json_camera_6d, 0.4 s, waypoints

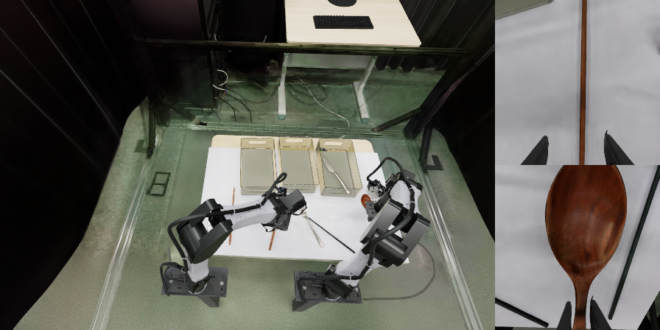R 472 203 969, 1 56 83, 100 -3 1, 15. L 103 212 975, 8 32 94, 96 23 -16, 47. Camera 981, 0 -56 -83
{"right": {"position": [0.472, 0.203, 0.969], "rotation": [-0.024, -0.829, 0.559, 1.000, -0.025, 0.006], "gripper": 0.015}, "left": {"position": [0.103, 0.212, 0.975], "rotation": [0.272, -0.917, 0.292, 0.959, 0.235, -0.158], "gripper": 0.047}}

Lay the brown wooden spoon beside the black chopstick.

{"right": {"position": [0.474, 0.223, 0.996], "rotation": [0.031, -0.819, 0.573, 0.999, 0.030, -0.011], "gripper": 0.000}, "left": {"position": [0.107, 0.228, 0.997], "rotation": [0.273, -0.917, 0.292, 0.960, 0.240, -0.144], "gripper": 0.048}}
